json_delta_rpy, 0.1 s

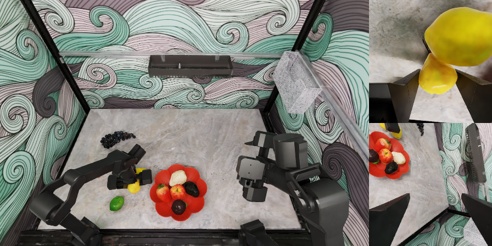R 164 -242 381, 70 29 -65, 71 -19 68, 86. L 225 177 31, 0 0 -100, 15 -99 0, 50. Camera -128 -56 894, 65 0 -76, -1 -100 0

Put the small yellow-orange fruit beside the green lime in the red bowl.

{"right": {"grip": 0.99}, "left": {"position": {"x": 0.3, "y": 0.0, "z": 5.1}, "rotation": {"roll": 0.0, "pitch": 0.5, "yaw": 0.0}, "grip": 0.08}}
